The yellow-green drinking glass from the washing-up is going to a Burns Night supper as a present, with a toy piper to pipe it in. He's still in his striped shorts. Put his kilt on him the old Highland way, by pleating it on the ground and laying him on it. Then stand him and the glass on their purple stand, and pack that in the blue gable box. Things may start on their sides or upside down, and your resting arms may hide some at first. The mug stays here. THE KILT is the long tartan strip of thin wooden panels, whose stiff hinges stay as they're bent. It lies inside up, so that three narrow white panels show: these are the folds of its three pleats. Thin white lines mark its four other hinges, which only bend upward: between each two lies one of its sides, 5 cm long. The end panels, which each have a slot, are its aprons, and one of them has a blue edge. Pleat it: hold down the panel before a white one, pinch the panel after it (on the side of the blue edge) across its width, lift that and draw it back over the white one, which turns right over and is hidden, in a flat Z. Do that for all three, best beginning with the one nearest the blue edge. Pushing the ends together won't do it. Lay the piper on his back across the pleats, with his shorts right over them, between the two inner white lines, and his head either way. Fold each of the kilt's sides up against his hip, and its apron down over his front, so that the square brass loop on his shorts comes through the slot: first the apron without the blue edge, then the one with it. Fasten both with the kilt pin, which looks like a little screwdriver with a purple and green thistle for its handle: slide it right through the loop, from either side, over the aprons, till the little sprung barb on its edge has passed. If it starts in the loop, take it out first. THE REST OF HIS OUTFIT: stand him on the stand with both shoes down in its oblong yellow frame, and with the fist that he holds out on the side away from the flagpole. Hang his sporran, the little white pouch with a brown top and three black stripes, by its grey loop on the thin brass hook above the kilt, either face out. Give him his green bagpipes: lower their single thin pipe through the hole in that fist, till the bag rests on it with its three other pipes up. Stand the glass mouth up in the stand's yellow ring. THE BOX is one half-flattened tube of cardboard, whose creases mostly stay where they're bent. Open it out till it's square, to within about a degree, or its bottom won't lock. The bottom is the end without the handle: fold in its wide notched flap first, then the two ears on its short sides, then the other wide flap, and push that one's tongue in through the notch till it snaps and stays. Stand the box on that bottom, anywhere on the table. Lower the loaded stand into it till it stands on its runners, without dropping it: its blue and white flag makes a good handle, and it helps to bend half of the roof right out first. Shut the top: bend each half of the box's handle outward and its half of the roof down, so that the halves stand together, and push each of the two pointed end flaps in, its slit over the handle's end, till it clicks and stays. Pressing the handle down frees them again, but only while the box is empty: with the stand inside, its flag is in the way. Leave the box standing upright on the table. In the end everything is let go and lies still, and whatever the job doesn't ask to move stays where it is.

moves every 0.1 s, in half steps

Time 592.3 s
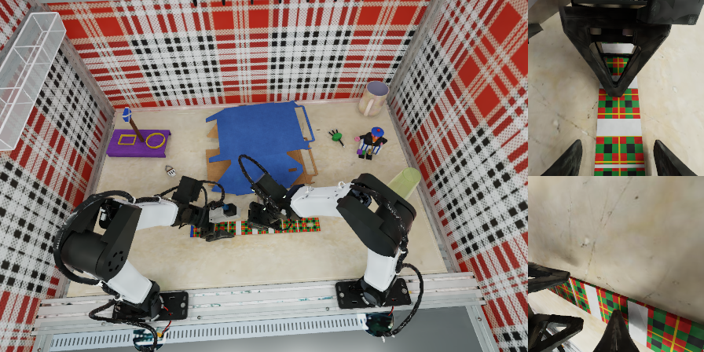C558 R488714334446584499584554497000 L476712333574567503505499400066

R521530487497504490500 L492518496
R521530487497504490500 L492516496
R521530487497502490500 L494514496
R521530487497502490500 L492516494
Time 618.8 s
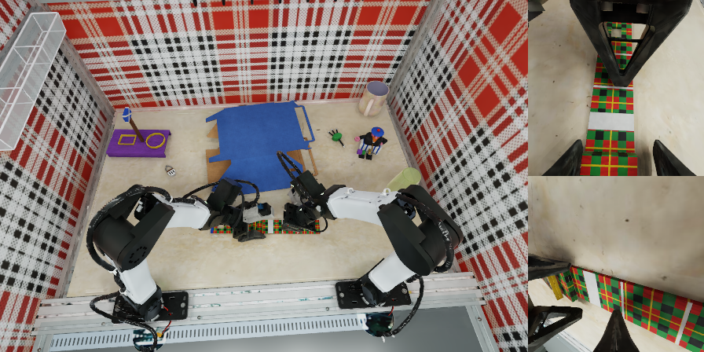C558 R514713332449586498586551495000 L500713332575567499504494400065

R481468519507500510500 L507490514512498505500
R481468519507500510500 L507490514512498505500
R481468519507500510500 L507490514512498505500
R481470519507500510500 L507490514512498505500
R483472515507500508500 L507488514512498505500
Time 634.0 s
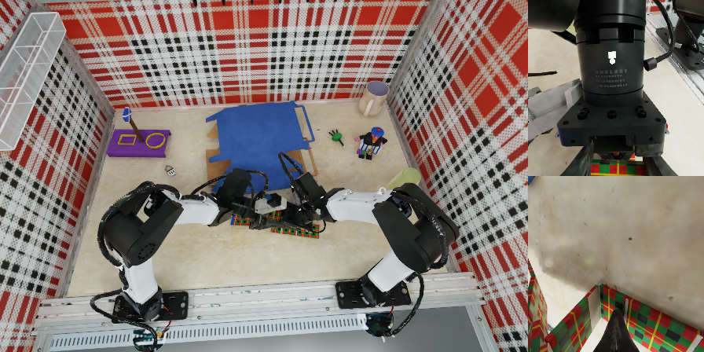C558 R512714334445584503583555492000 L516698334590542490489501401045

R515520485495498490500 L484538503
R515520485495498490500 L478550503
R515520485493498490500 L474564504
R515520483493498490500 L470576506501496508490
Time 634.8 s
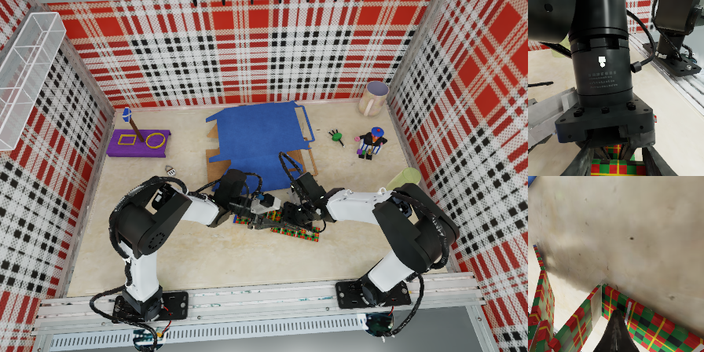C558 R512714334445583503583555492000 L515697333594528482480504402045

R515522485493498490500 L443642512498482530490
R517522485493500490500 L445640515498478536490
R517522485495498490500 L445640515496476540490
R517522485495500490500 L445642517493472544490
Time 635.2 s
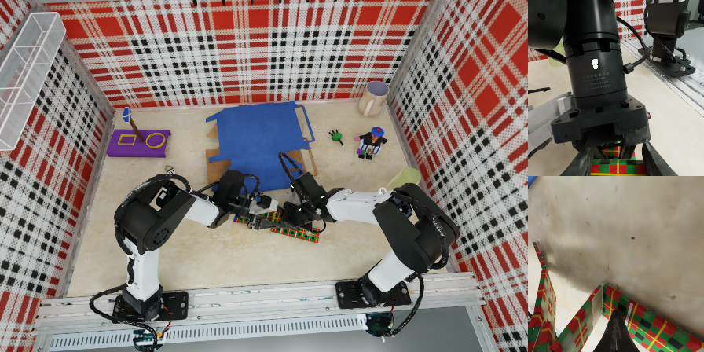C558 R512714334445583503583555492000 L515697332595523479477508403045

R517524485495500490500 L445642519493472544490
R517524485495500490500 L445642519493472546490
R517524485495500490500 L445642519493472546490
R517524485495500490500 L445642519493472546490
R517524485495500490500 L445642519493470546490
R517524485495500490500 L447642519491470546490
R517524485495500490500 L445642519491470546490
R517524485495500490500 L445642519491470546490
R517524485495500490500 L447642519491470546490
R517524485495500490500 L447642519491470546490
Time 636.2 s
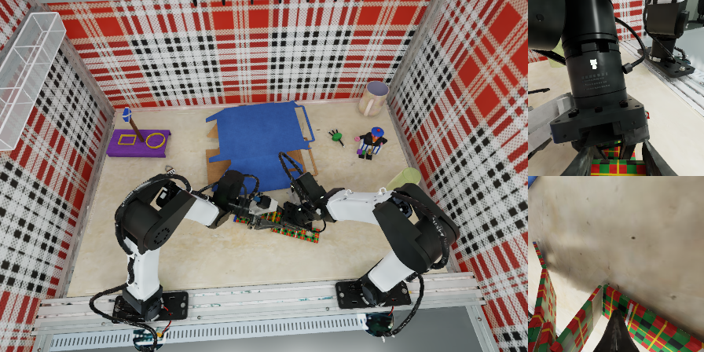C558 R512714334445583503583555492000 L515697332595523479477508403045

R517524485495500490500 L500500500500500500490
R517524485495500490500
R517524485495500490500 L498506502
R517524485493500490500 L498508504
R517524485493500490500 L498508504
R517524485495500490500 L498508504
R517524485495500490500 L498508504
R517524485493500490500 L498508504
R537500486494500496500 L494498496502500500490
R555476487494498502500 L491490487504502496490
R567460484494498506500 L487484481504504494490
R572448498506500502540 L481484477504504494490
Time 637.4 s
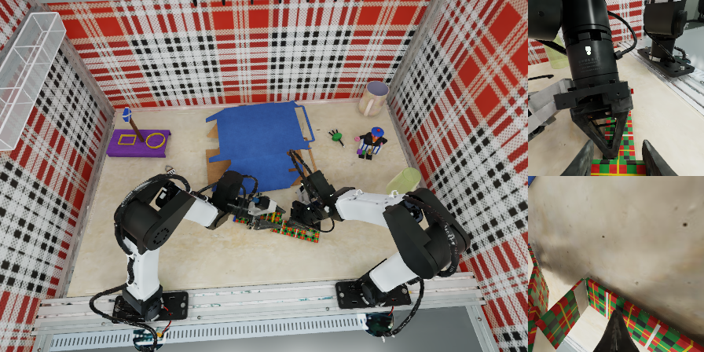C558 R520712335445584504583555489007 L514697332595522480477511403045

R561438512518498501540 L480484473500504496490
R551444513520496499540 L482486471500506496490
R553446523528500496540 L482486469498506498490
R554444529535502492540 L482486467498506498490
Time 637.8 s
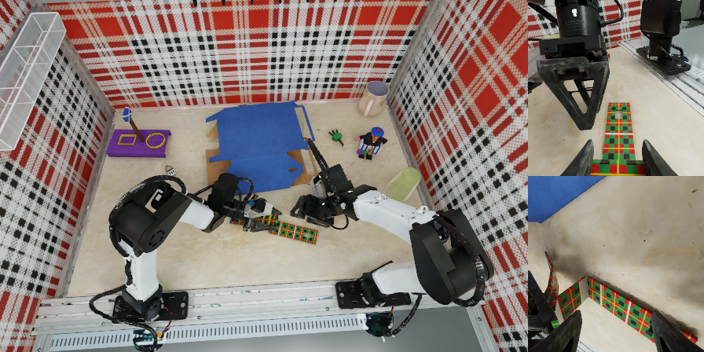C558 R529703339446583517583555494082 L511697330596522481478512403045

R544452527533502492529 L484486469496506498490
R548452535535502490512 L484486469496506496490
R554456541537504490500 L482486467496506496490
R554462539533504490500 L484486467496508496490
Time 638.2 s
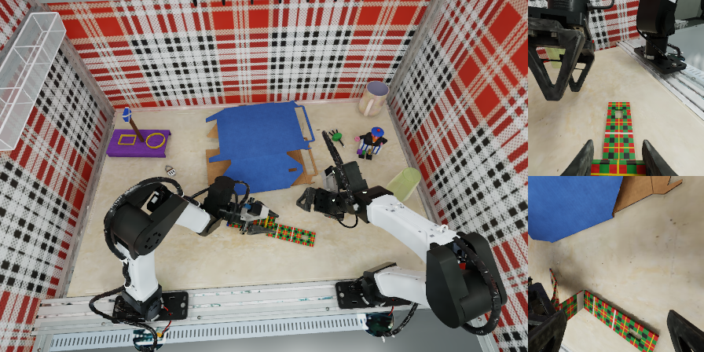C558 R536698344450581530585553499093 L509696328596522482478513403045

R555460546537506488500 L482486465496508498490
R559462552539508484500 L482484465496508498490
R551466549535508486500 L482486465496508498490
R555464557539510484500 L482484465496508496490
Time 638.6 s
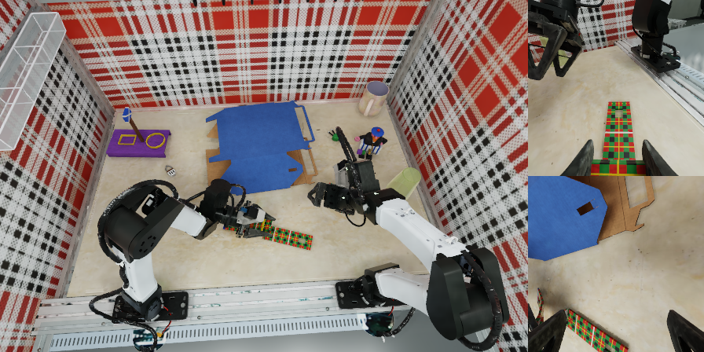C558 R544695350458580543589546501093 L507696326596523482479512403045

R560462566543510483500 L484484467496508496490
R560464566541510485500 L484484467496508496490
R562460572545510483500 L490484471496508496490
R563456576547510483500 L494484476496510496490
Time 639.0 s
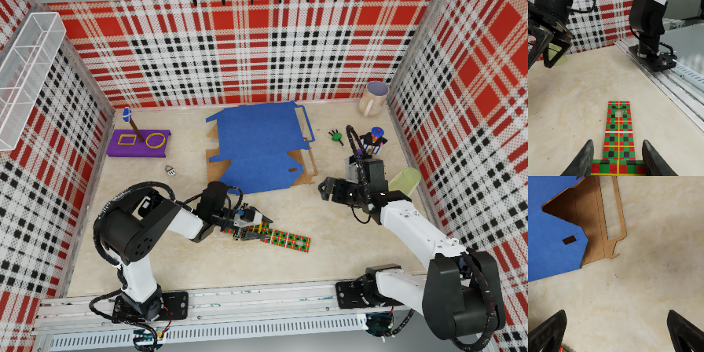C558 R554694357468576556592539501093 L505696324596523482479512403045

R560458574545510483500 L495484478498510496490
R563458576545512481500 L495492482496506498490
R565458580547512481500 L495500486492502501490
R563456576545510481500 L495506488490502503490
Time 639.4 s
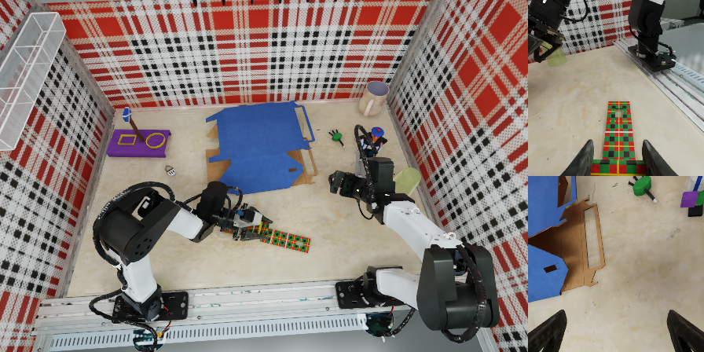C558 R563694366478569569595531499093 L505696324596523482478512403045

R567454578549512479500 L495506488490502503521
R569450580554512477500 L495504488490502503521
R560452572549512481500 L495504488492502503516
R564454574550516477500 L497500488494502502500
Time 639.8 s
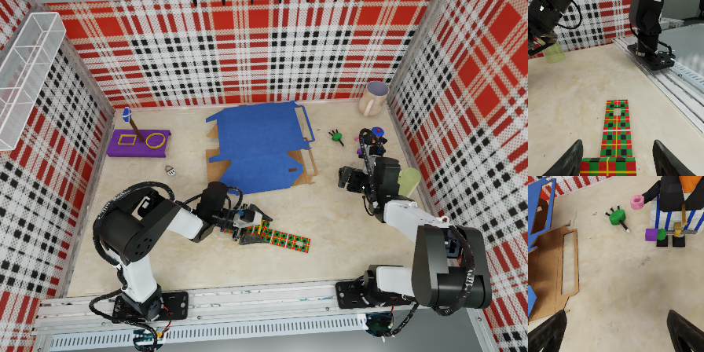C558 R573695374489560579597523497093 L505697323595524481478510403065

R567452578552518475500 L499498490
R558452566545516479500 L499496490
R558456560546520477500 L491468491498504496500
R556454560548520475500 L485438491500506494500
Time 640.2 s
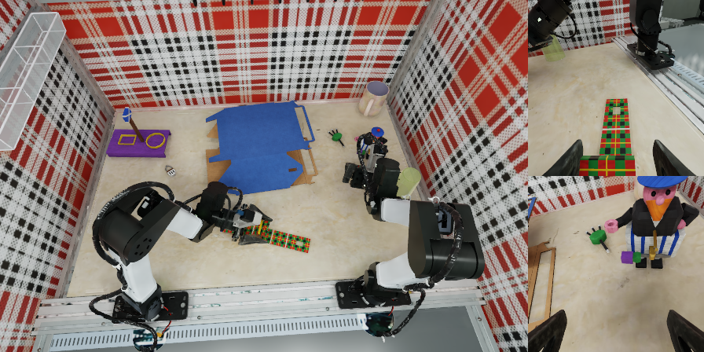C558 R580698381500551586599514491093 L504697324595524482479509403065

R555460557546522475500 L481420491502508492500
R562464562550526473500 L467414486502510492500
R572458569556530469500 L455424483498510496500
R559446558552524475500 L435442484493502510500
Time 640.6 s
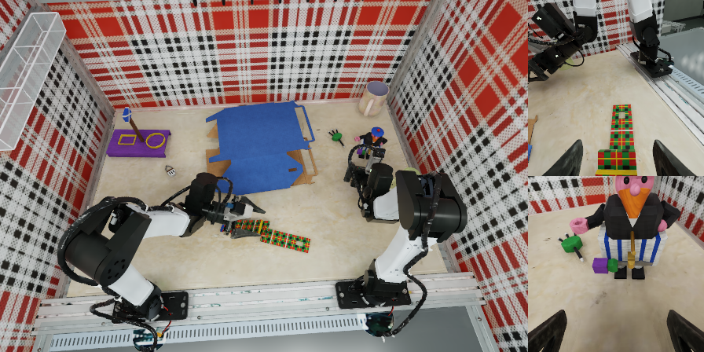C558 R587706386515544589598503482093 L498686326596524485481513403065

R541426547545516483500 L423454483493496520500
R527398542545510489500 L429470478491496523500
R516414537535506492500 L424486473486494529500
R508440529522504493500 L418500473484490533500
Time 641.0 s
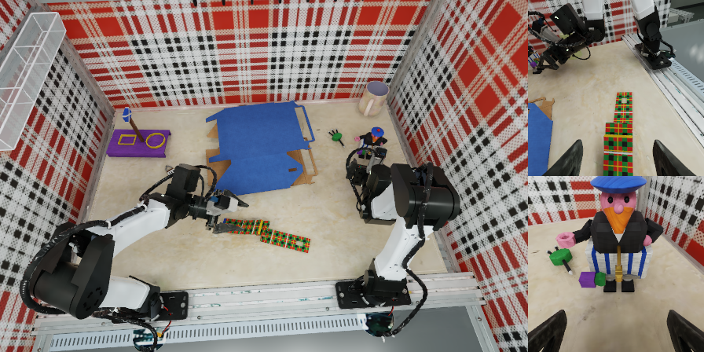C558 R590703389520535592598501478093 L486681327593534491486512402065

R504456524514502495500 L415500475486488533500
R504456524514502495500 L416494473490490533500
R507458522514502495500 L416492473490490533500
R505458520514502497500 L418490473490492531500
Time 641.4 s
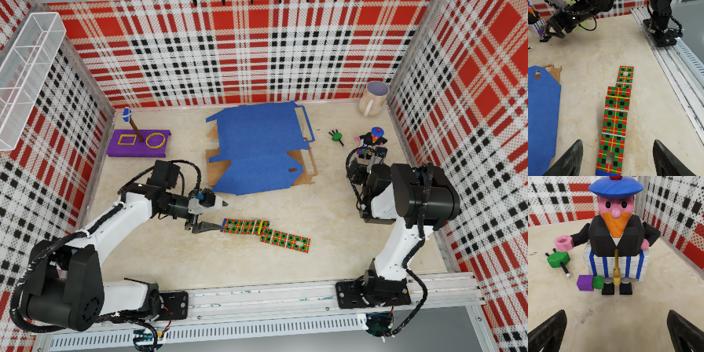C558 R590703389521534592597500477093 L472680328587550499495508400065

R505460520514502497500 L426490471490492529500
R505460520514502497500 L438490468490496525500
R505460520514500497500 L450488469491498521500
R503460520514500497500 L460486473493498516500
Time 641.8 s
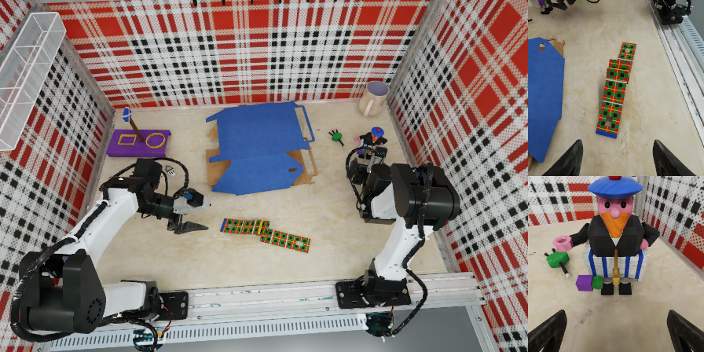C558 R590703389522534591597499477093 L461680327579561503499506400065

R503460520514500497500 L469486478493498512500
R503460520514500497500 L477486479495498510500
R503460522514500497500 L483484481496498508500
R503460520514500499500 L489482483496498504500
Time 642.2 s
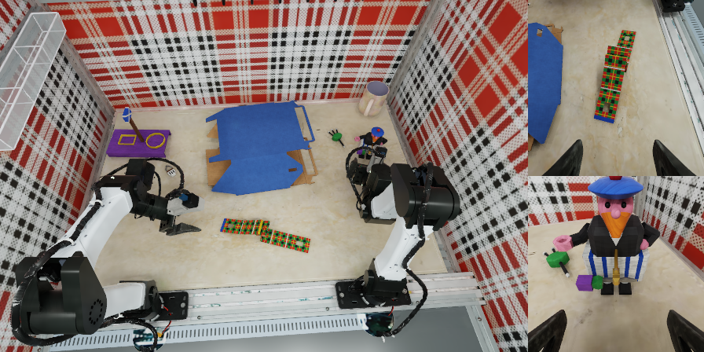C558 R590703389522534591597499477093 L457681326575566503500505400065

R503460520514500499500 L495482488
R503460520514500499500 L499484488
R503460522514500499500 L503490486494500498500
R503460520514500497500 L505494482492500496500
